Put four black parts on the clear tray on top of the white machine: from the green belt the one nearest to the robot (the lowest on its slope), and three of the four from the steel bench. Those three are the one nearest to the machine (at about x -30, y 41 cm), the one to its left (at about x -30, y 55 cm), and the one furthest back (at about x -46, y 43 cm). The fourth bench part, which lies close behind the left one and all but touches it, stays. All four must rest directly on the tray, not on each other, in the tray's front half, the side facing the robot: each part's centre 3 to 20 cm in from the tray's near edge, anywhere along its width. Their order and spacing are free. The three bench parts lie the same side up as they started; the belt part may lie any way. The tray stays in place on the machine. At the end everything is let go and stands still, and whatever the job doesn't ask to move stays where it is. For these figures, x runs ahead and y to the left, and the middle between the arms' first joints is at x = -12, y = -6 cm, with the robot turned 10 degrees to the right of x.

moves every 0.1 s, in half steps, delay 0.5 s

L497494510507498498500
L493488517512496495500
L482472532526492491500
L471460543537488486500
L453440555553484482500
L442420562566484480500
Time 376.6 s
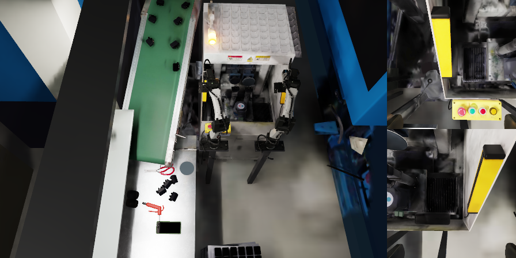C562 R652911546501588548600498501094 L528910545499587549600503498094

L429400564576488483500
L423390565583492487500
L417388561581500493493
L419388555580504498493
L421390550577512506488
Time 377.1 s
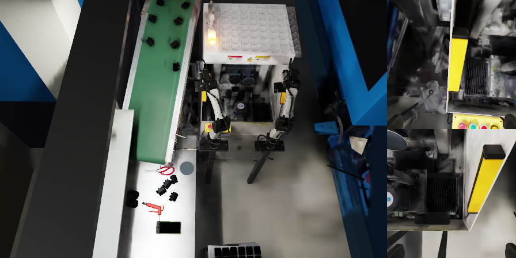C562 R652911546501588548600498501094 L519907551497578563599496510094

L424400546571516513492
L425418542564522517488
L425432541559524519492
L433450535550526521500
L440460528543526523500
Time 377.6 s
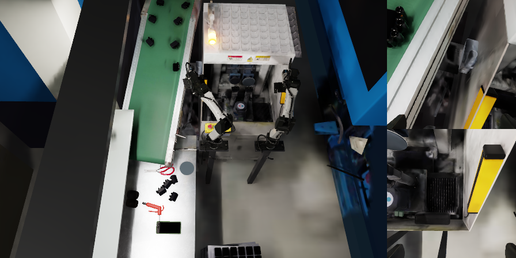C562 R652911546501588548600498501094 L498894559491546588597485518084

L456470522536524521500
L466480517528520519500
L480488511519516512500
L488492507512512508500
L497492503507510504500
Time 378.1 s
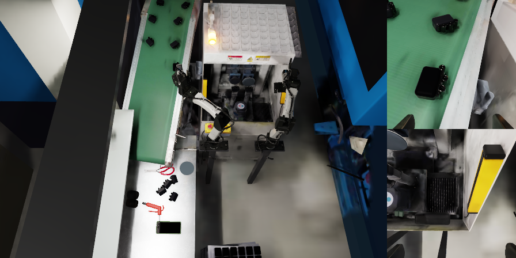C562 R652911546501588548600498501094 L480888566494518598599488508073

L502494501505508504500
L502496501503506503500
L500494500503506503500
L500496500502506501500
L501496498502506501500
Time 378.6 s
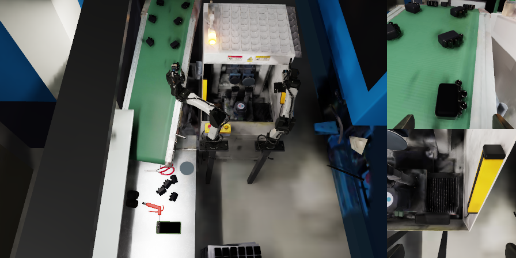C562 R652911546501588548600498501094 L474888568499508600600493501073

L500496500
L502492499
L502492501
L500494500
L500494500
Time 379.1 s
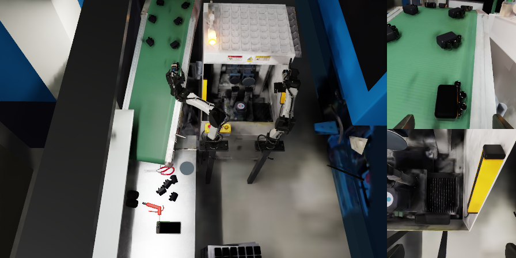C562 R652911546501588548600498501094 L474888568501508600600493500072

L498494499
L498494499
L495492509501496502500
L492488519
L489494543503496503500
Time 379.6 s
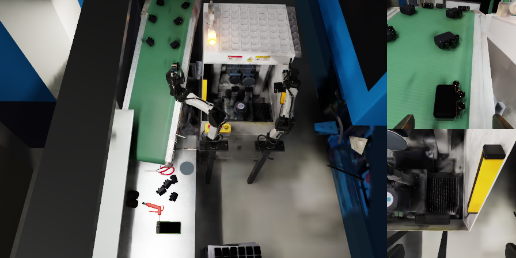C562 R652911546501588548600498501094 L474888568503507600600493498072

L487502565505494506500
L495522574503496503500
L496534570503494503500
L495534551501492502500
L495532538501492502500
L496534528498492499500
L497542524497494497500
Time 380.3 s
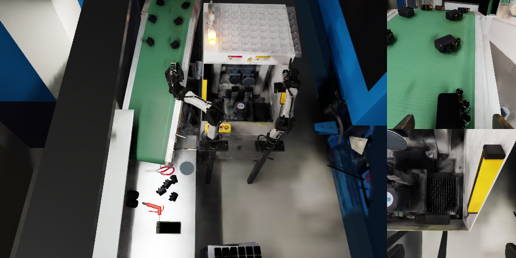C562 R652911546501588548600498501094 L474889576505506600600494495072

L497540518495494496500
L496536513495494496500
L495530509495492496500
L498526508497492497500
L498526508495494496500
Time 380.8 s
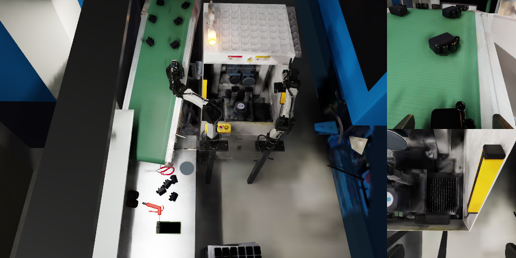C562 R652911546501588548600498501094 L474892583505504600600496495072

L498526508495494496500
L498520506497496497500
L497518503
L498512501498498499462
L500504500498498499462
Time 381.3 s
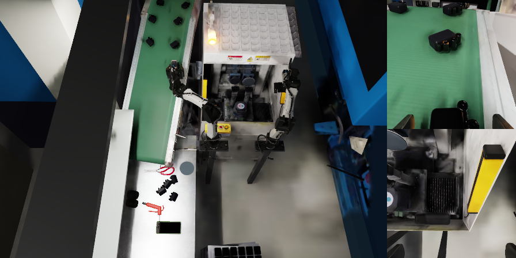C562 R652911546501588548600498501094 L474894584505505600600495495072

L501496498498500499480
L502494494499502498488
L502480486499502498488
L502466480498502499488
L500456477
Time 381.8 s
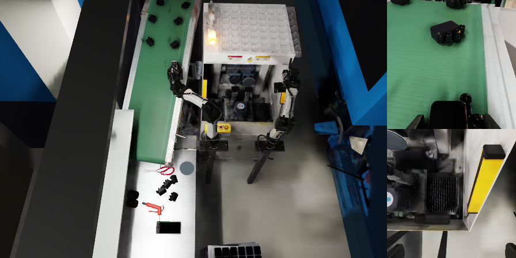C562 R652911546501588548600498501094 L473897585503507600600494498050

L503448476501502502490
L502450478
L506454479505502506490
L509452482507504506490
L509452482507504506490
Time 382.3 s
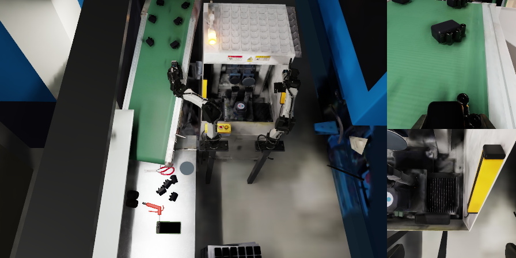C562 R652911546501588548600498501094 L473897585502508600600493498047

L509450482506504508490
L509450482506504508490
L511454484506504508490
L516462488507504506490
L515476492503504505490
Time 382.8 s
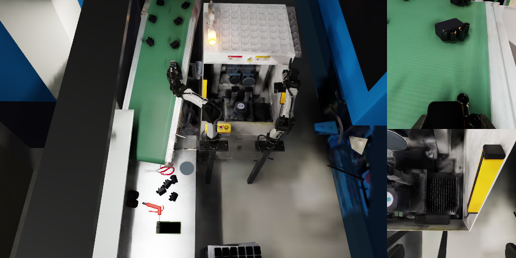C562 R652911546501588548600498501094 L472897584502510600600491499047

L507490498
hold
L499508502
L498510501
L498508501
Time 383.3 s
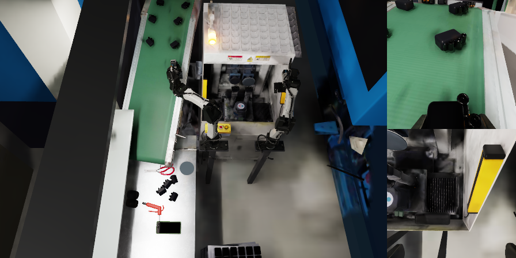C562 R652911546501588548600498501094 L473891582502507600600494498047

L498508501
L498506501
L498506501
L498506501
L498506501
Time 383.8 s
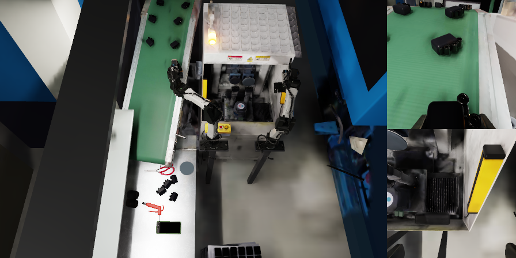C562 R652911546501588548600498501094 L474890581503507600600494497047

L498506501
L501502504
L507498506499496498490
L526478512498494499490
L541458516499492502490
L573422520503492505490
L597388518507490511490
L616368509511488514490
L624366503511488514490
L625382499510488509490
L623398501507488506490
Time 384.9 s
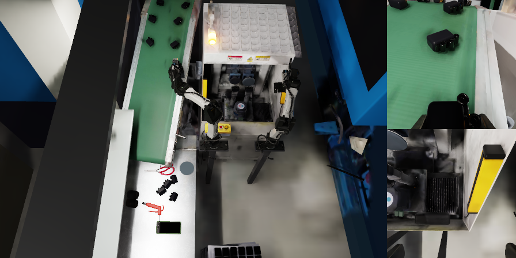C562 R652911546501588548600498501094 L479890584503510599600492497047

L624418505505488504490
L626426506503490503490
L628434504506490502490
L627434502506490502490
L627448508506492500490
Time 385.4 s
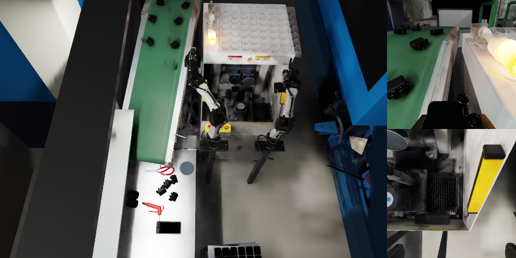C562 R652911546501588548600498501094 L509864588506502600600502493047

L628460519504492499490
L629482536501492498490
L633496545497490497490
L636502547499490498490
L640498541501490496490
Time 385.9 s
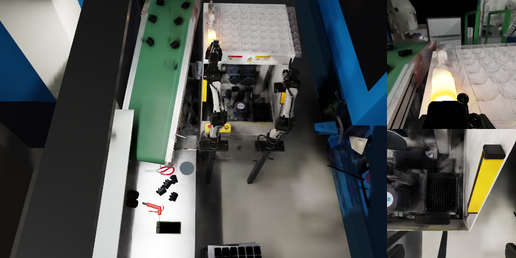C562 R652911546501588548600498501094 L540850588513497599599505487047

L637496532504490495490
L634498525506490493490
L614506517504490493490
L596510514504492493490
L563506512504492493490
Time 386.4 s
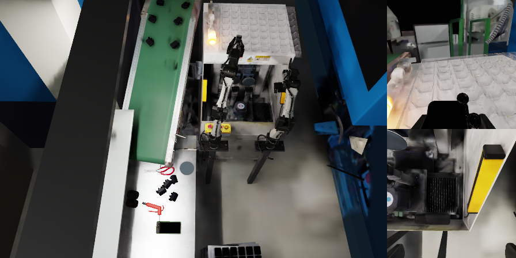C562 R652911546501588548600498501094 L578843592521494597598505479047

L543502511504494493490
L521496508504492495490
L508496507504492495490
L504502507501492496490
L505510510501494498490
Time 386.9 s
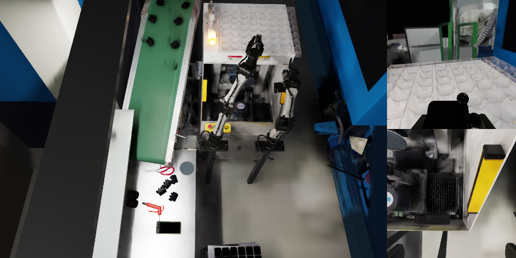C562 R652911546501588548600498501094 L603844594524491597597504476047

L507510511
L507510511
L507508511
L509510511
L507512511
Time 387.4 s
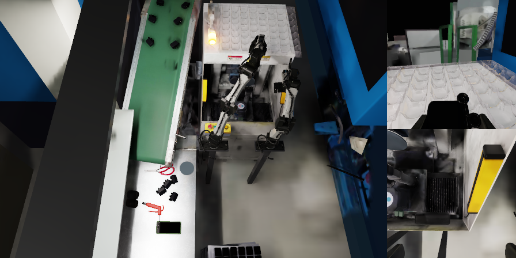C562 R652911546501588548600498501094 L606842593523489597597502477047

L506510508
L503506503
hold
hold
hold
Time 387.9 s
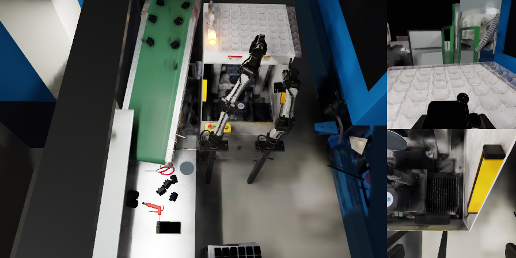C562 R652911546501588548600498501094 L606843594521488597598501479047

hold
L501500504501496498490
L502504513502494499490
L510526528499490498490
L517548541494486500490
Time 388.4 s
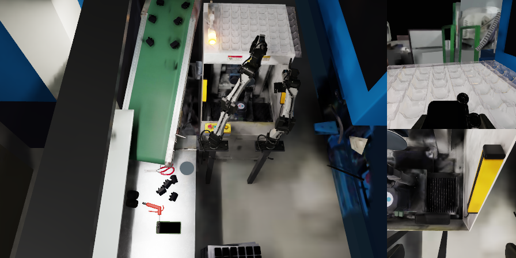C562 R652911546501588548600498501094 L607844595521489597598502479047

L518562539487488502490
L516568532482492503490
L502548513483496501490
L493532502484498497490
L492524498486498498490
L492520498488498499490
L492514498490498497490
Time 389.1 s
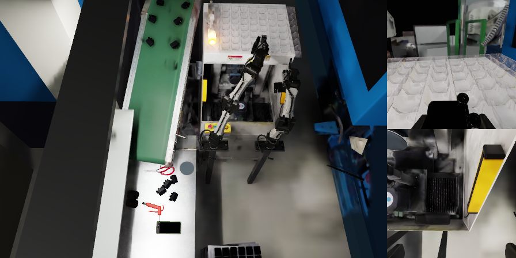C562 R652911546501588548600498501094 L611854602515494599599504485047

L492508498493498496490
L492504498495498496490
L493502496
L493502496
L495500496
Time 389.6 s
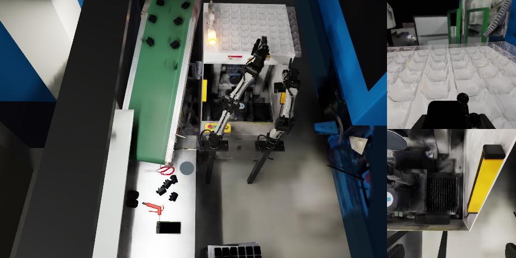C562 R652911546501588548600498501094 L611858602515500599599504485047

L495496496
L495492496
L497492497
L498496499
hold
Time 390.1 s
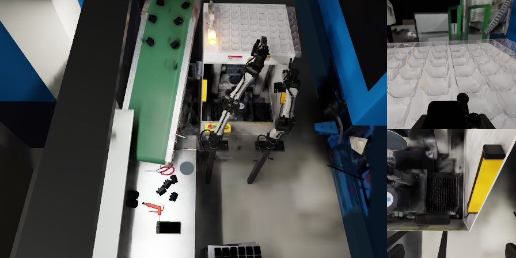C562 R652911546501588548600498501094 L611860602514502599599503486047

hold
L500498500500500500514
L500498500500500500511
L499500502500500500508
L503508505
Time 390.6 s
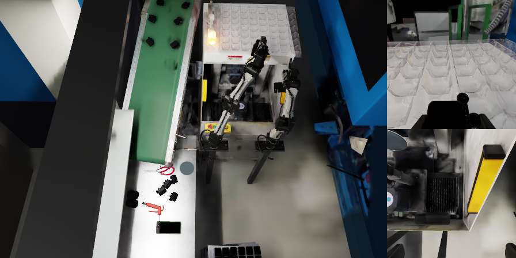C562 R652911546501588548600498501094 L610859602514502599599502486047

L503510505
L503510505
L502496501504500501500
L499480498508500500500
L496462480512500501500
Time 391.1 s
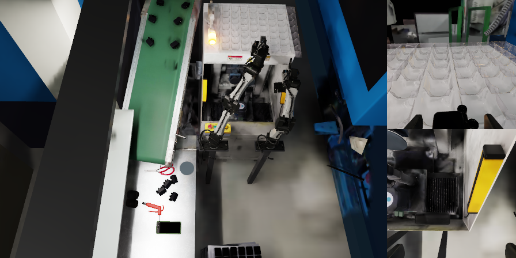C562 R652911546501588548600498501094 L610857601514501599599501486057

L494444463516500503500
L461438434508500507500
L427432408500500508500
L372426391497496512500
L336422385497494512500
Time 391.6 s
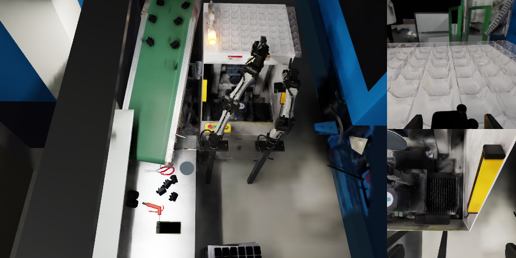C562 R652911546501588548600498501094 L610858602514501599599501486057

L317450392494492515500
L321480406489490517500
L342520414482492520500
L359542419477494520500
L363560420475494520500
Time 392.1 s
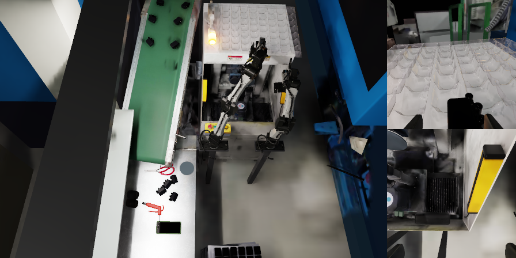C562 R652911546501588548600498501094 L598851590512504599599506488057

L364560416477492516500
L367562415480488513500
L371560414481486509500
L378566418481482507500
L381570423480480504500
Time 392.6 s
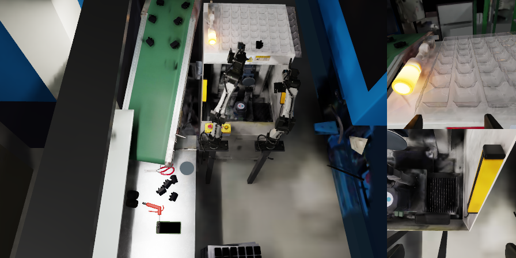C562 R652911546501588548600498501094 L564849576497511599599512501057

L389574423481478501500
L391572424482478499500
L400570421484476497500
L405566418487476496500
L415566412490476493500
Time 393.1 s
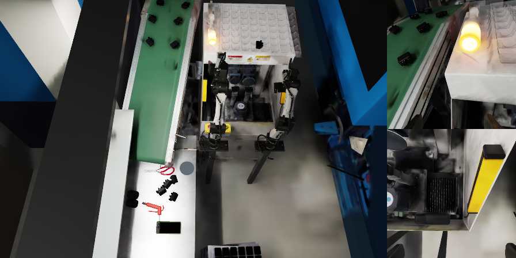C562 R652911546501588548600498501094 L528862559473525593596518523057

L418564409492474491500
L426560405494474492507
L432558405496476493507
L440556401500474494509
L446554401502474494505
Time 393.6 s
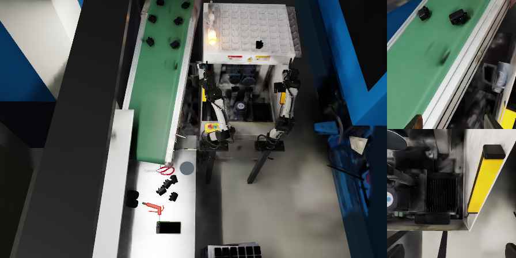C562 R652911546501588548600498501094 L500877543449537577586518548057

L455546399505474497508
L457538400508474500505
L464536396509474505507
L470534395510474507505
L480532392510472509507
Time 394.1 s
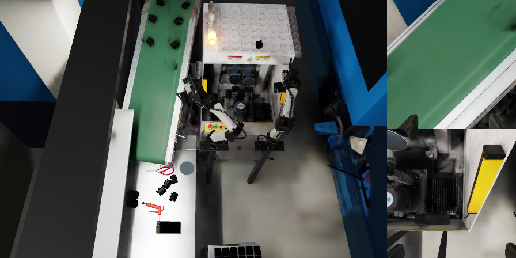C562 R652911546501588548600498501094 L481890522432546558570514570067

L486530392509472511505
L496532393509472513507
L504534393508472515505
L515534394506472516507
L519532393505470518505
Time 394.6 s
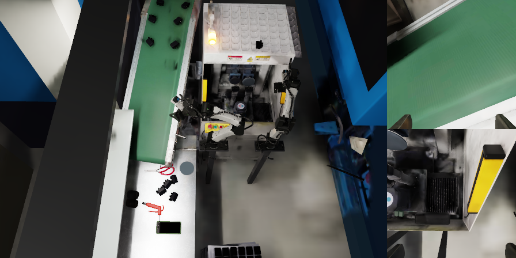C562 R652911546501588548600498501094 L469904491420551531540507591080

L523532392502470521506
L525534393498472520500
L530538392496474522500
L530540390491474522500
L533548389487478523500
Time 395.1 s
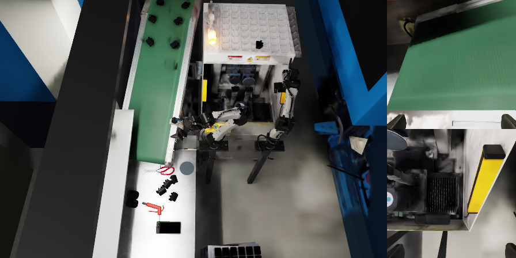C562 R652911546501588548600498501094 L470916462414551505506500600091

L531554388483480522500
L524558397479488521500
L519566406478494518500
L507566427476502518500
L501560442473506515500
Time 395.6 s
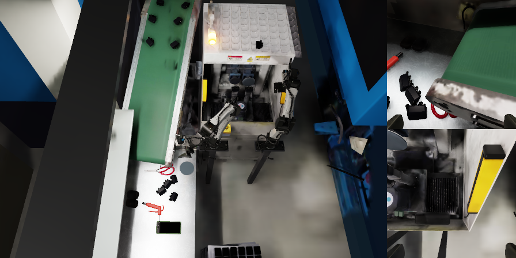C562 R652911546501588548600498501094 L479929434415547477472496596094

L485552464471514514500
L480550477469518514500
L472550496473522513500
L470550510476522512500
L468536522478524510500
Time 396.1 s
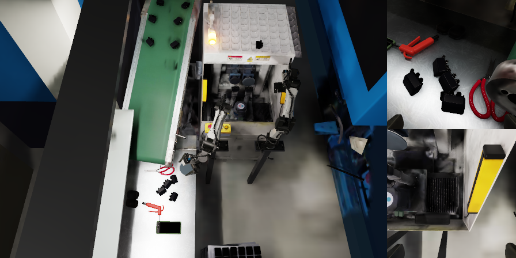C562 R652911546501588548600498501094 L485951414418546465458493590094

L470530531483524509500
L473514534485522508500
L482510534490520505500
L487498530492516506500
L490494526492514506500
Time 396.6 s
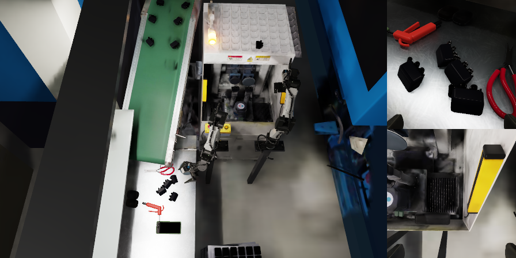C562 R652911546501588548600498501094 L483969411417544467461495592094

L492494527494514507500
L494496527496514505500
L494496527496512505500
L494496527496512505500
L495496524496512505500
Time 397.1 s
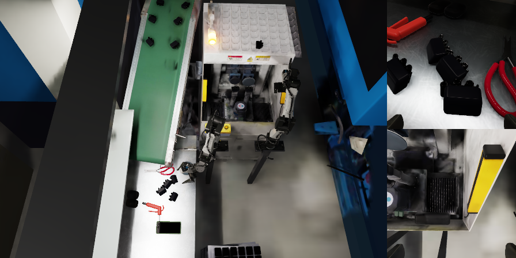C562 R652911546501588548600498501094 L480973412415543470465498594094

L495492515497508503500
L496492505497506503500
L499494502
L500496500
hold
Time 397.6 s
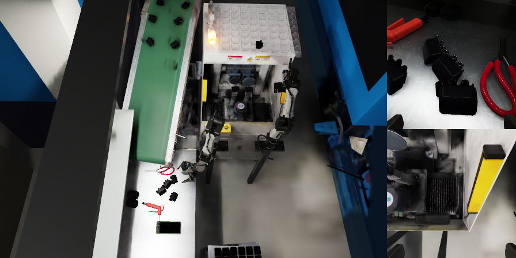C562 R652911546501588548600498501094 L480973415414542473469497595094

hold
hold
hold
L494496492498496499500
L488494484
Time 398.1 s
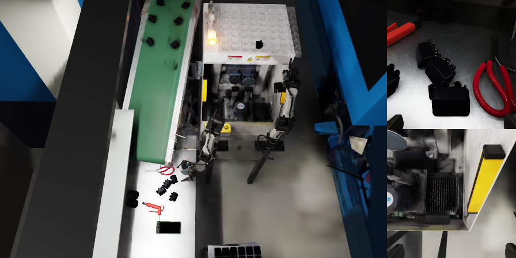C562 R652911546501588548600498501094 L479973416412540475472498596094

L472498473496496501500
L459502461493494502500
L452518452493492502500
L451526446493490504500
L460536451495490503500
L465540456495490503500
L471536462496490501500
L476534468498490501500
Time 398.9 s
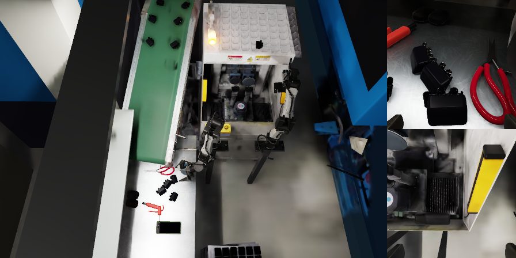C562 R652911546501588548600498501094 L474974416411540478475499597094

L481526472498490499500
L487522473500490500500
L491514474501490498500
L496516478503490497500
L497516480503490497500
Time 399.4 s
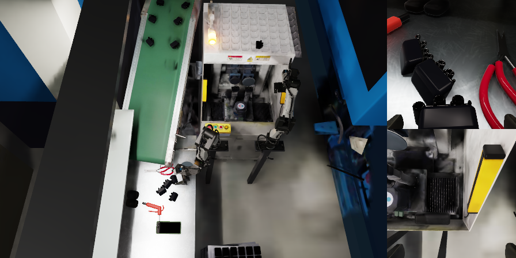C562 R652911546501588548600498501094 L469983414411540479476499597094

L497516480503490497500
L497516480503490497500
L497516480503490497500
L500516485504492495460
L505518491506492493460
